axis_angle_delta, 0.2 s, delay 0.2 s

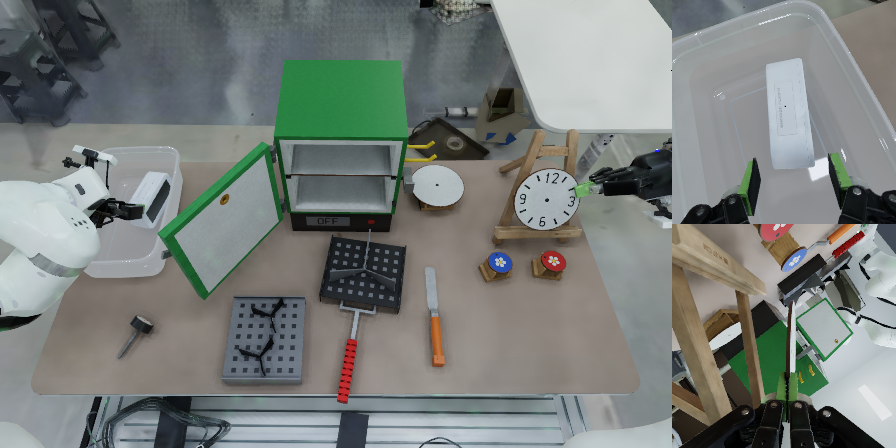R 544 -483 180, -13 95 -30, -79 8 60, 4. L 558 477 102, 61 -12 -79, -22 -98 -2, 65. Camera 1 -1 867, 56 1 -83, 1 -100 -1

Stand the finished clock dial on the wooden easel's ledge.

right position: 0.7 -1.5 -0.9; rotation: 0.02 -0.92 0.40 6.7; gripper: 0.0
left position: 0.0 0.0 0.0; gripper: 6.5
